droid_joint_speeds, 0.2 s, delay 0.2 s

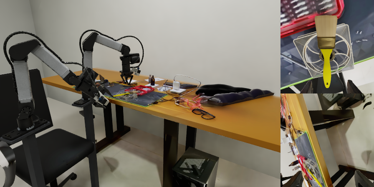R joints 51 92 44 8 0 90, 265 98 94, 48 59 -65, -41 -51 -76, 75. L joints 44 94 71 -65 0 -12, 213 433 116, 3 3 -100, 82 -57 1, 49. Camera 855 -764 486, -39 87 -32, 91 41 0

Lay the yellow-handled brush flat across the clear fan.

[0.00, 0.00, 0.00, 0.00, 0.00, 0.00, 0.18, -0.01, 0.00, -0.03, 0.03, 0.00, -0.01, 0.47]
